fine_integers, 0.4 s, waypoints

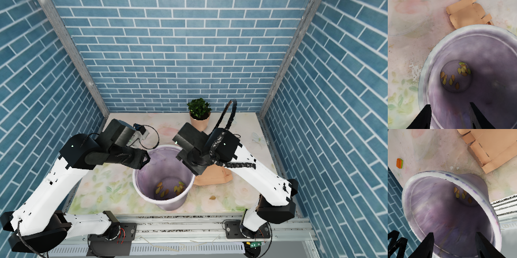R 178 -31 326, 32 33 -89, -51 -73 -46, 50. L 198 138 321, 39 -33 -86, -41 -90 16, 44. Camera -125 -45 883, 64 -2 -77, -1 -100 2
17754,-3099,32617,-25636,8387,-2858,4987,19784,13817,32090,27467,-5367,6752,4374

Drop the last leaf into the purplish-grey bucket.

17718,-9318,31068,-25002,10397,-2186,5048,24921,16386,32112,28088,-2771,7401,4524
